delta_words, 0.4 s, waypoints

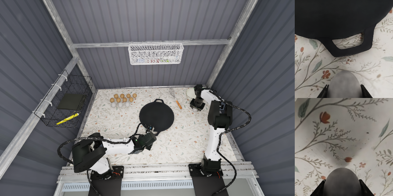R 388 846 582, 10 99 10, 81 -3 -58, 43. L -10 852 327, 25 81 53, 89 2 -45, 41. Camera 890, -1 77 64, 100 2 0

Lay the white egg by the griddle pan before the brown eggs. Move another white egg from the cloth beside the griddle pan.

R left 44 up 44 near 36 tipaway 1 close 4 L left 21 up 29 away 36 tipaway 1 cw 1 tipright 2 close 4
